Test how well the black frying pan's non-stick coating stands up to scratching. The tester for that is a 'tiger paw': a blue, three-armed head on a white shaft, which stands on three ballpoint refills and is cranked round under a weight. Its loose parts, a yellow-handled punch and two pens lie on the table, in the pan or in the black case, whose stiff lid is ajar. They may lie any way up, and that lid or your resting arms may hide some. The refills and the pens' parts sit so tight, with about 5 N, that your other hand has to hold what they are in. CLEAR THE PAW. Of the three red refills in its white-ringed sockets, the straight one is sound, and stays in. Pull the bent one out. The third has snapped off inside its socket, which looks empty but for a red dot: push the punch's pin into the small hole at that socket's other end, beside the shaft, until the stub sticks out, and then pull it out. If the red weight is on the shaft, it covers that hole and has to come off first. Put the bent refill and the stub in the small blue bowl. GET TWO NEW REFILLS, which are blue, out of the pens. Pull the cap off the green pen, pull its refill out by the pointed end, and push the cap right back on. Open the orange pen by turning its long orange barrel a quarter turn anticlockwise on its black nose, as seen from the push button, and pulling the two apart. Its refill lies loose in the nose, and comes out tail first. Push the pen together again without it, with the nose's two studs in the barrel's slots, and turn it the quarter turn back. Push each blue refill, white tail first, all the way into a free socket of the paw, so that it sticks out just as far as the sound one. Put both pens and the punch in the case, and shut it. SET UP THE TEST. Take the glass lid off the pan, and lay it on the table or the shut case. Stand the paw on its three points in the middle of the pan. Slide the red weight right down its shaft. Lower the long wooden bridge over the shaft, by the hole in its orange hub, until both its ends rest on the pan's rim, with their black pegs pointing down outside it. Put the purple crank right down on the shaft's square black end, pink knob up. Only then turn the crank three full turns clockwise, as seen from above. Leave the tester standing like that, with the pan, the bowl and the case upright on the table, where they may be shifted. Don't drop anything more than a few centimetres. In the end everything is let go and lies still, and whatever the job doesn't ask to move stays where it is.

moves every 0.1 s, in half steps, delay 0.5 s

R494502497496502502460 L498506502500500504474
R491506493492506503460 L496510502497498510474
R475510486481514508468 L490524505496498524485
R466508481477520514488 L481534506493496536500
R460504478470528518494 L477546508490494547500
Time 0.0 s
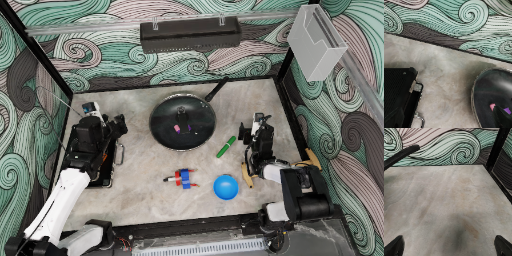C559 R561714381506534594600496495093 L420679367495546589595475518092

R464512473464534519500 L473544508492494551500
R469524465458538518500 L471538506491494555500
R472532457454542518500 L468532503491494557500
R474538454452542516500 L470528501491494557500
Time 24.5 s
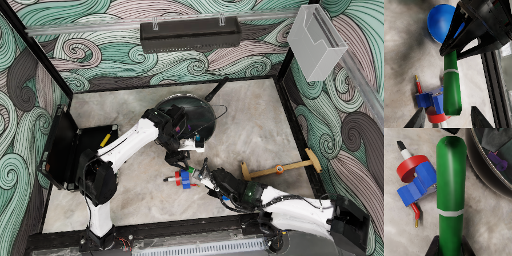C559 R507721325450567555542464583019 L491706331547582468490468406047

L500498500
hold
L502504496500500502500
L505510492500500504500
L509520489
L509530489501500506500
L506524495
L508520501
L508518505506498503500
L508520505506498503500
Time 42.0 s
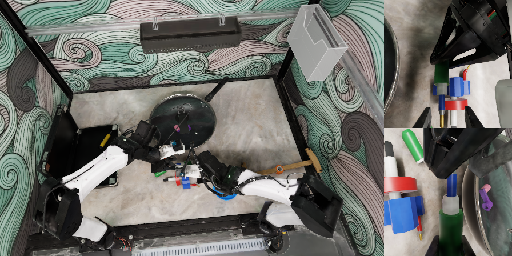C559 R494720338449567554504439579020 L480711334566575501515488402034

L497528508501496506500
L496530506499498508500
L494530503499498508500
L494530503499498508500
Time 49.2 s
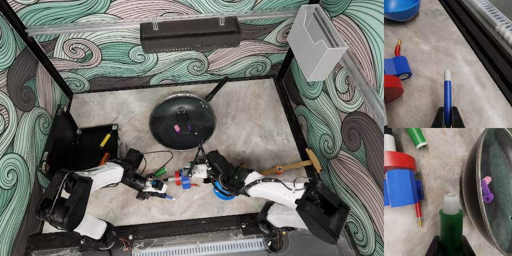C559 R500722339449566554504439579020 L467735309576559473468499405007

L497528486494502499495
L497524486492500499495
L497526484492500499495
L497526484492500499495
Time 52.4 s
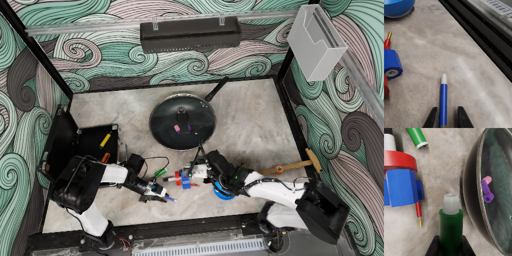C559 R500722339449567554504439579020 L465742308579555472468499405036

L470468564496456504500
L466492573494454505500
L469500580497452506500
L471502580500454504500
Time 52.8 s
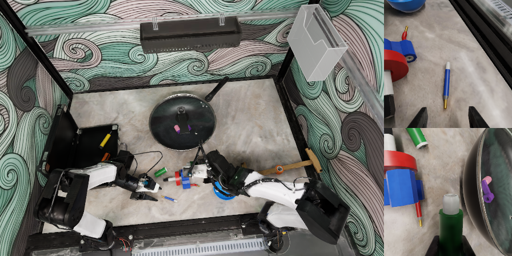C559 R500722339449567554504439579020 L459731312579559484478503403042

L483498561502466500500
L489496559506464497500
L493494558508464495500
L495490556510468495500
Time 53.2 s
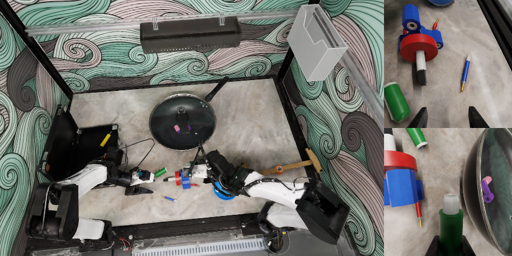C559 R500722339449567554504439579020 L452731321577563501503497400042

L497484560514470495500
L499480558519474494500
L500482552517476493500
L502478550519480494500
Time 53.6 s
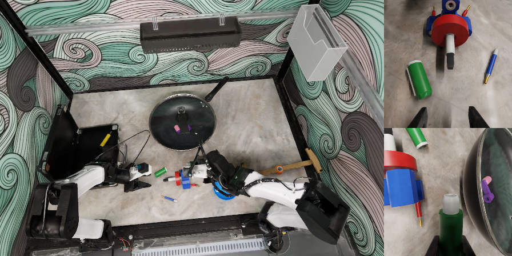C559 R500722339449567554504439579020 L450735326574566511520493402042

L502476548519482494500
L504478547519484494500
L504480545519484492500
L505476541519488494500
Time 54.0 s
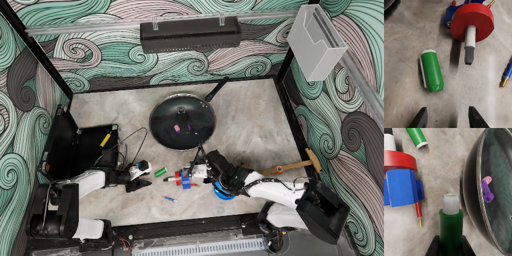C559 R500722339449567554504439579020 L449738329572566520533493406042

L507474535517494493500
L507472531515498493500
L508472527515500493500
L508474523513500493500
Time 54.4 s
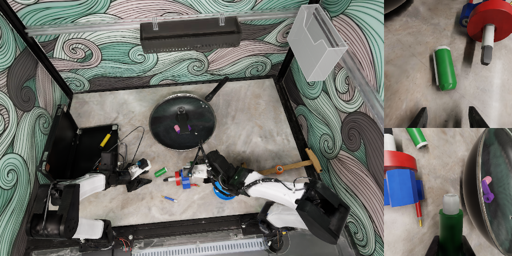C559 R500722339449567554504439579020 L448739332570566528541495409042

L508474523513502493500
L508476519510502495500
L509478515508502495500
L507480513508502495500
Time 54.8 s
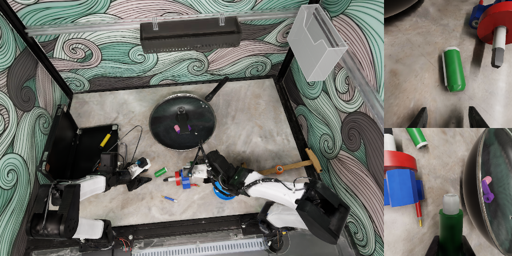C559 R500722339449567554504439579020 L448739333569565531543496410042

L507482511506502497500
L505486508506502497500
L504490504
L502494502
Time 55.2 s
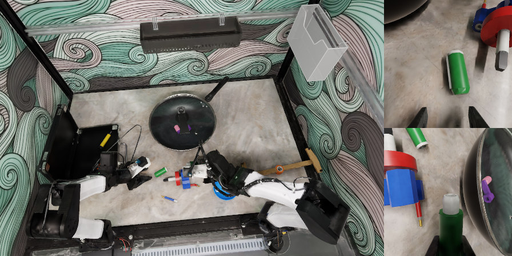C559 R500722339449567554504439579020 L448738335570564533544498410042

L500498500
hold
hold
hold
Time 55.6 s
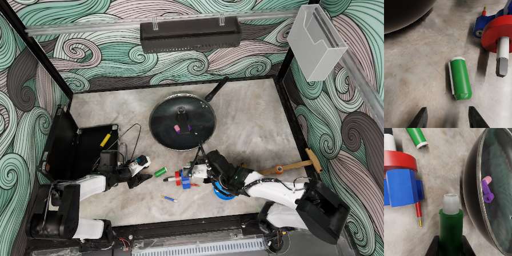C559 R500722339449567554504439579020 L449736336571562534543500410042

L510506495500496500500
L521512492500490498500
L535522491500486498500
L533534495500480498500
L528534506502476500500
L517532513502476500500
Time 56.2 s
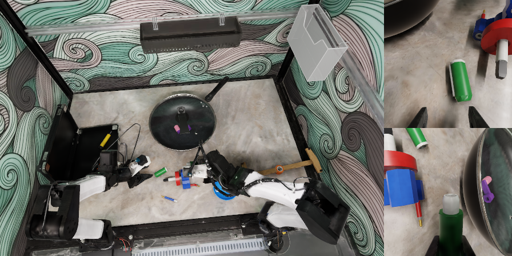C559 R500722339449567554504439579020 L450735336572560534543501410042

L508526519502478502500
L502522522502482502500
L501524516502486502500
L501526512502488504500
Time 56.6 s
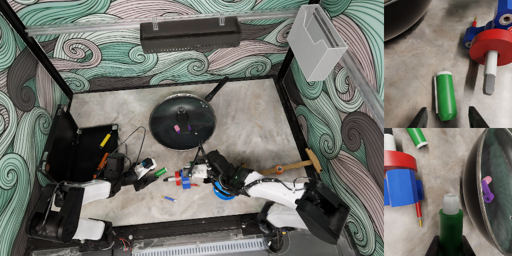C559 R500722339449567554504439579020 L458738333572559536545499411042

L501526510502490504500
L497522508500490504500
L495522508499492506500
L495520508499492506500
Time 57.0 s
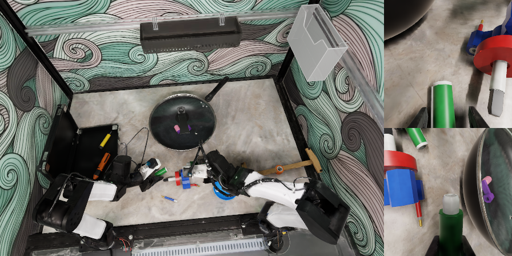C559 R500722339449567554504439579020 L460740336571558540550499413042

L494520505499494506500
L492516505499494506500
L492516505499494506500
L492516505499494506500
